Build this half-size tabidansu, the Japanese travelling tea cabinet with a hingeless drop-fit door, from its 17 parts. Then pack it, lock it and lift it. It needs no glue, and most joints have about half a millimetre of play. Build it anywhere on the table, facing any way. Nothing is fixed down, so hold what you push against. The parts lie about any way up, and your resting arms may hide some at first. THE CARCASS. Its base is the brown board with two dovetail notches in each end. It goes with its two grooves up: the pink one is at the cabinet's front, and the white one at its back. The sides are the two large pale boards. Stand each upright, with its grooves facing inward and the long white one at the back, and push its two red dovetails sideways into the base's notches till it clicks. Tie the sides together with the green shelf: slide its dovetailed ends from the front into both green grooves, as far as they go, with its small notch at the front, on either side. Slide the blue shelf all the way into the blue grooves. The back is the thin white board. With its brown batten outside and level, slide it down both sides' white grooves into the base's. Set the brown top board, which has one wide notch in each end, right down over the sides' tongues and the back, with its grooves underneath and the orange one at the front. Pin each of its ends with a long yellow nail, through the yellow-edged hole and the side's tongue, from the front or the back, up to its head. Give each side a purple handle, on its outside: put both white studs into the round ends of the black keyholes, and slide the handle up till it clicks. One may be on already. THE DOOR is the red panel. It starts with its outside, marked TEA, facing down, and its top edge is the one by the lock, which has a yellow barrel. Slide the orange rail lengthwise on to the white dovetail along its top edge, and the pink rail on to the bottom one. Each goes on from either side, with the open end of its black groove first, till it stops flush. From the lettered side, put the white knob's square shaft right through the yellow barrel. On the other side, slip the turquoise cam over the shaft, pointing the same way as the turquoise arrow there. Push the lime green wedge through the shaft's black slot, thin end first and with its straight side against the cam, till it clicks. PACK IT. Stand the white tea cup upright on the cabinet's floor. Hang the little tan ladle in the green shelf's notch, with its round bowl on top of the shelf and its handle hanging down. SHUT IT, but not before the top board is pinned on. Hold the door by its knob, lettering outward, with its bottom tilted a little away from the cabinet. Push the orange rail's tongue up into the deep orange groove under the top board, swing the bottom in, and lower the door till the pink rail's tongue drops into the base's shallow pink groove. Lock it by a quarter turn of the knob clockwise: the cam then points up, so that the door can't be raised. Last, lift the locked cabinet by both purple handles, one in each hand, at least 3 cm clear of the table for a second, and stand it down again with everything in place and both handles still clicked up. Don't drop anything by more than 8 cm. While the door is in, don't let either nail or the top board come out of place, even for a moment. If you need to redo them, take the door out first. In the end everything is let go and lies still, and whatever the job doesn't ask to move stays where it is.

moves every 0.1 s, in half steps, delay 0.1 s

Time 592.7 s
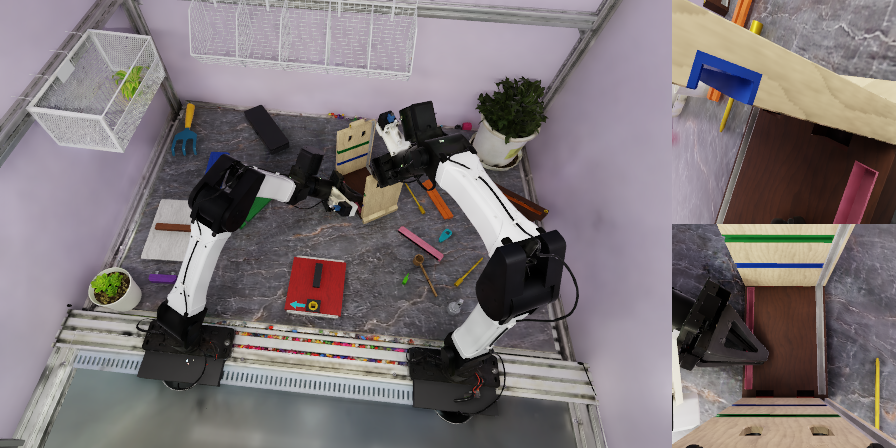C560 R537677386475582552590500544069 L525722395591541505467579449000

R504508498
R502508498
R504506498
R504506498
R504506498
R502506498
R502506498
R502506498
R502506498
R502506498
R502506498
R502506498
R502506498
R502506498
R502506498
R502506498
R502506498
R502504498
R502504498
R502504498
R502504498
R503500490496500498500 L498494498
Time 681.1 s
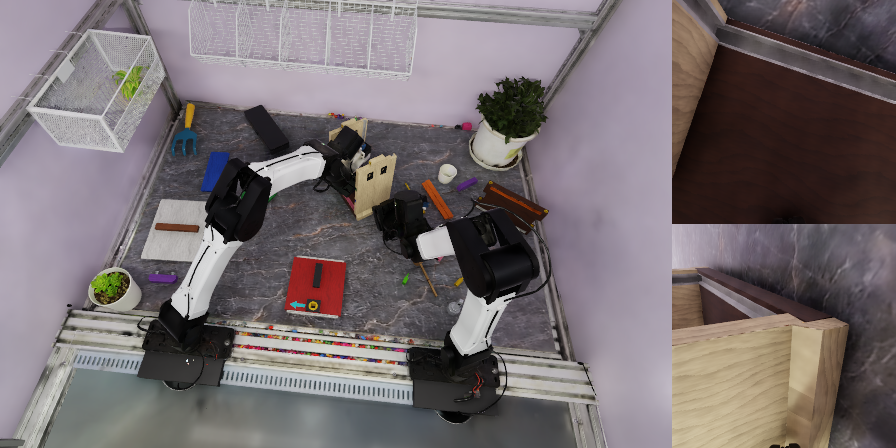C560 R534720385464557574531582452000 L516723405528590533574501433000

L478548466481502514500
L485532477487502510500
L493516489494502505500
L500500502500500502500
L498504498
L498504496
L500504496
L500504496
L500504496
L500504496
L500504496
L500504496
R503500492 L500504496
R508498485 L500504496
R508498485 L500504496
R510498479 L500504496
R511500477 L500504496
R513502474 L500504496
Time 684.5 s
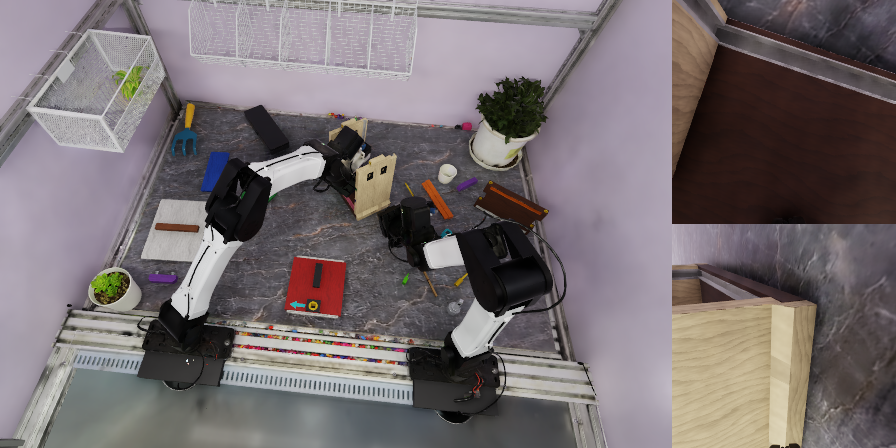C560 R537718379464556574531582453000 L516723405528590533574501433000

L500492500
L500486502500500502500
L502480502
L502474504
L502468504
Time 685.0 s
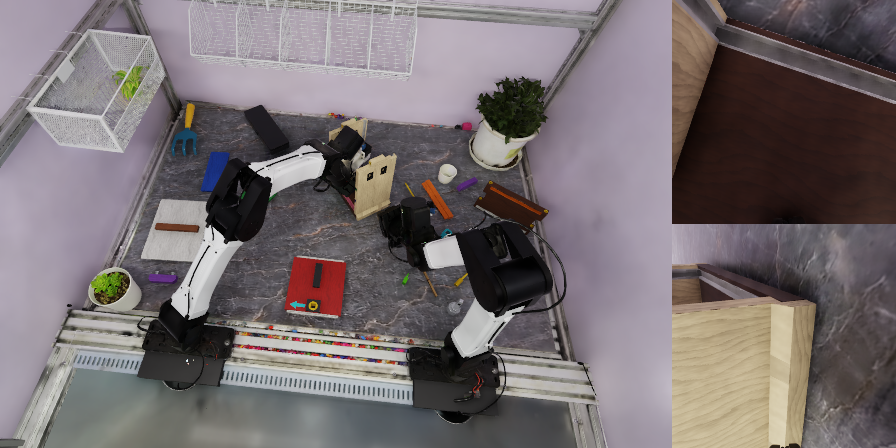C560 R537718379464556574531582453000 L516723405528590533574501433000

L502462502
L504456502
L508454497
L513454494506500495500
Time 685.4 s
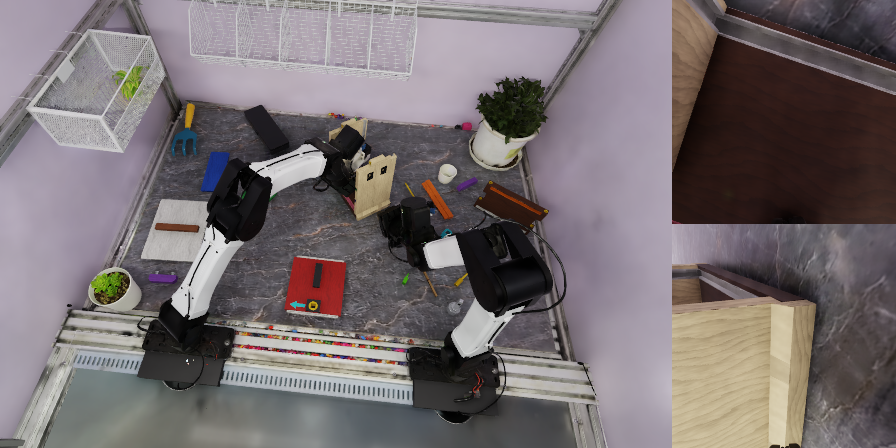C560 R537718379464556574531582453000 L515723404526592531574502433000

L516454498507500493500
L516454498505500493500
L516454498505500493500
L516454498505500493500
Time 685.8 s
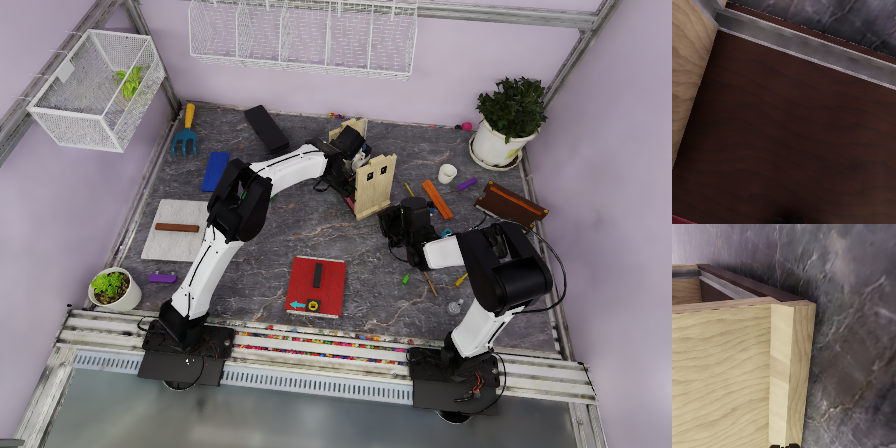C560 R537718379464556574531582453000 L514723404525592531574503433000

L516454498505502493500
L516454498505502491500
L514454500505502491500
L512456501505500491500
L511458505505500491500
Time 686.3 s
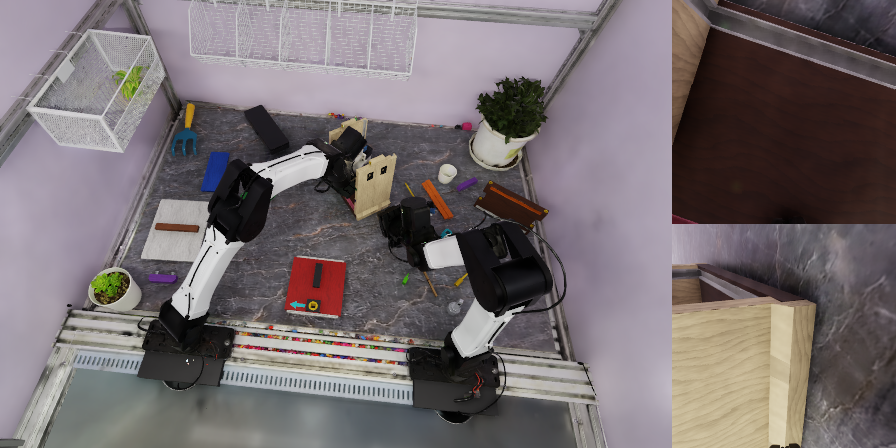C560 R537718379464556574531582453000 L515723403524592531574503433000

L507460509505500493500
L505474509506500495500
L503488510
L501498508
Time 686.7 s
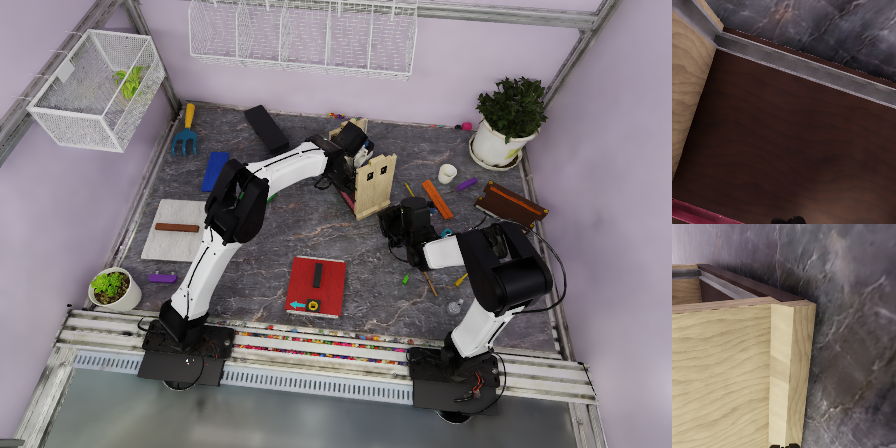C560 R537718379464556574531582453000 L516718403527591533574503433000

L501500506
L501500506
L503500506
L503500506
L503500506
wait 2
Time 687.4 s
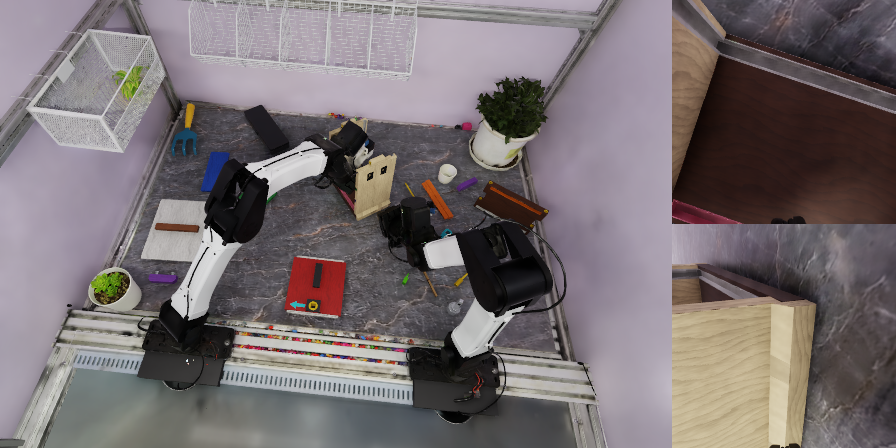C560 R537718379464556574531582453000 L517718404527590533574503433000

hold
L500504500
L500504500
L498504500
L498504500
L498504500
L500504498
L500504500
L500504500
L498504500
L498504498
L498506498
L500504496
L501502494
L503502494
L503502492
L503500490
L505500487
L505500489
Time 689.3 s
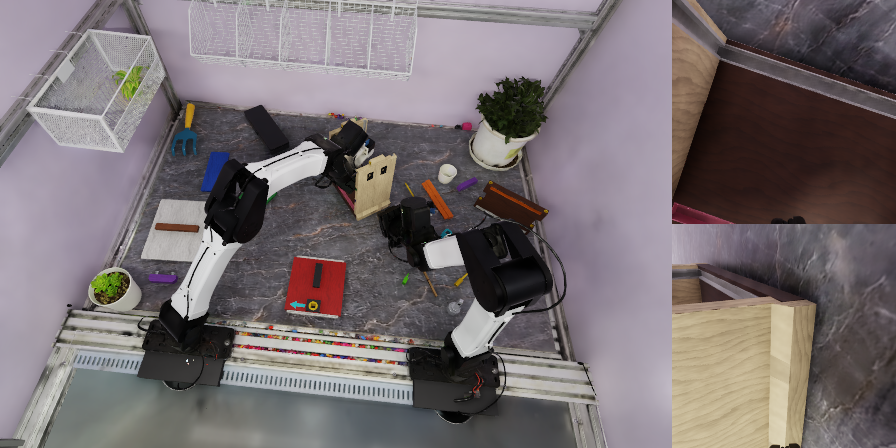C560 R537718379464556574531582453000 L517717404528590534574503432000

L503500490
L501500492
L501500492
L501500492
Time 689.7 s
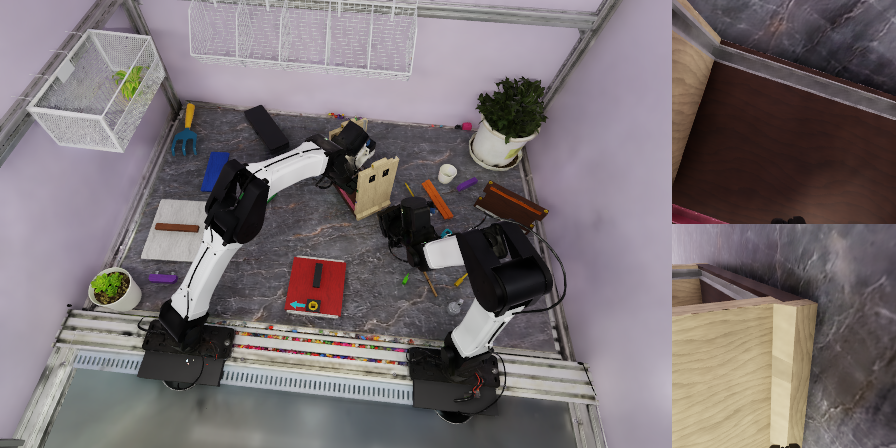C560 R537718379464556574531582453000 L518717404528590534573503432000

L501500492
L499500494
L498500496
L496500498
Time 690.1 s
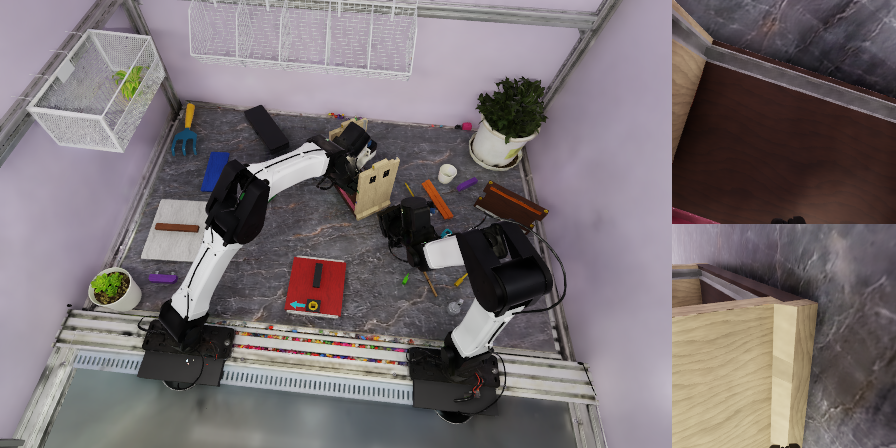C560 R537718379464556574531582453000 L518717403528590534573502432000

L494500499
L496500498
L496500498
L496498498
L496498498
L498498498
L498494500
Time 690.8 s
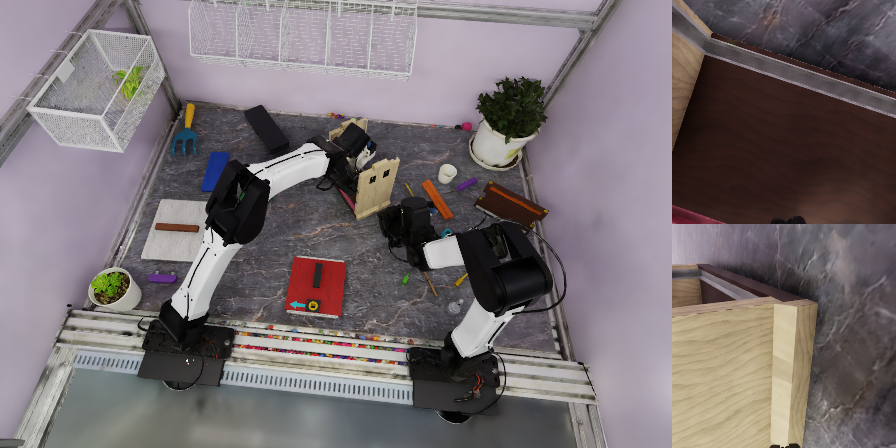C560 R537718379464556574531582453000 L518718402527590533574502432000

L500494502
L500494502
L500492502
L500492502
L500494502
L500496502
hold
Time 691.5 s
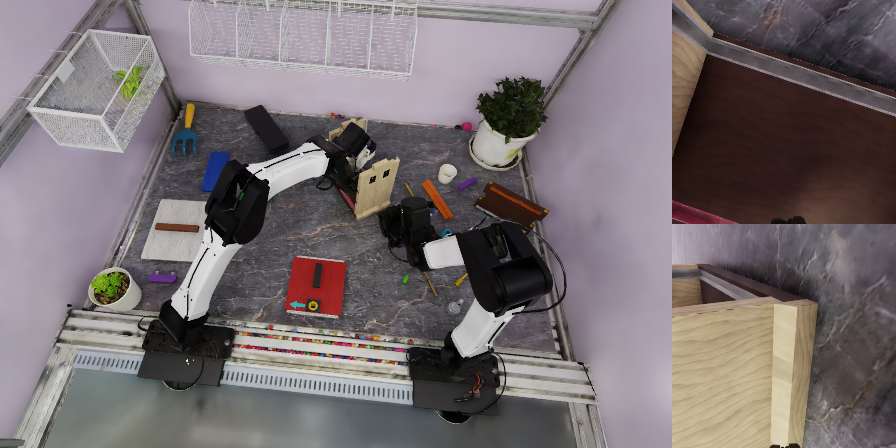C560 R537718379464556574531582453000 L518717402527590533574502432000

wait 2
R505498491498500498500 L497500506
R510498483498498496500 L491498511498502498500
R518498478495496489500 L485494510
R523504475494494481500 L483488508
R528502485493492475500 L476480505500504498500
